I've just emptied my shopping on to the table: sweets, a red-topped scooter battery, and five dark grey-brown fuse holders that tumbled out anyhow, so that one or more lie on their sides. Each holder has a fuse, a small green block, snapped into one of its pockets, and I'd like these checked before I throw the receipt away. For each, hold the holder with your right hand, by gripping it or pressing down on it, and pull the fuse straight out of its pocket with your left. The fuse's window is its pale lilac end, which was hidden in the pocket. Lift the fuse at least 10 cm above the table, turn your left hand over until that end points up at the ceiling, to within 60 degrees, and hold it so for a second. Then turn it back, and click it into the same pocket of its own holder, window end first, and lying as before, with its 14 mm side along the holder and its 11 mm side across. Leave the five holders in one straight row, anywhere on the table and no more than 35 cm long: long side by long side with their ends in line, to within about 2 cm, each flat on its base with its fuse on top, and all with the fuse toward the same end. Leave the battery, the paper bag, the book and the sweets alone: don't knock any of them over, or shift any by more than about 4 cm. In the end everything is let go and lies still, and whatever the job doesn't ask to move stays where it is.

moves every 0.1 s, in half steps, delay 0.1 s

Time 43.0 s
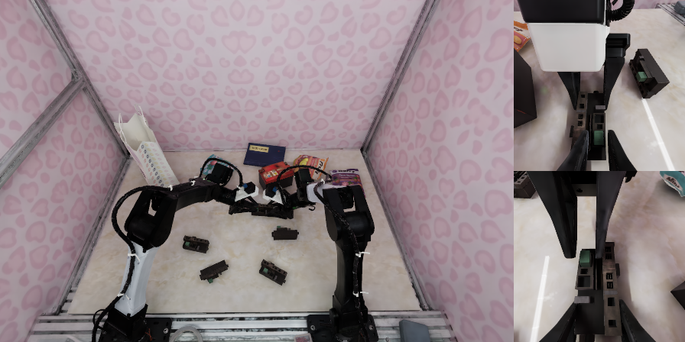C549 R506711381421561504504499600041 L497706382584554490489498401023

R519556479486504480490
R519556479486504480490 L501504499500500500489
R519556479486504480490 L506504500500500500489
R519554479486504480490 L501516499497498503494
R520556481486504480490 L497530497496498507500
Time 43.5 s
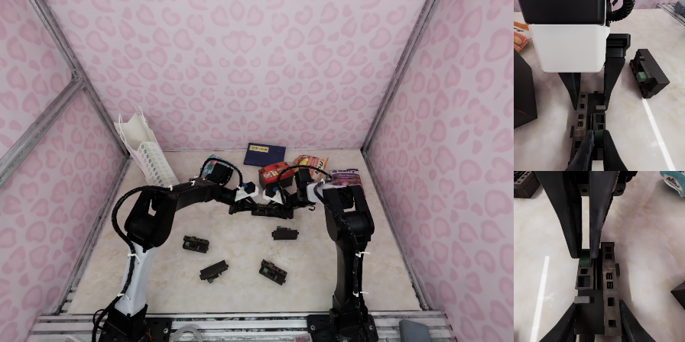C549 R506711381421561504504499600041 L497706382584554490489499401012

R519556479486504480490 L493546493493496510500
R519556479486504480490 L487564490488494514500
R519556479486504480490 L487562490488494514500
R519556479486504480490 L487562490488494514500
R519556479486504480490 L487562490488494514488
R519556479486504480490 L487562490488494514488
R519556479486504480490 L489562491490494515491
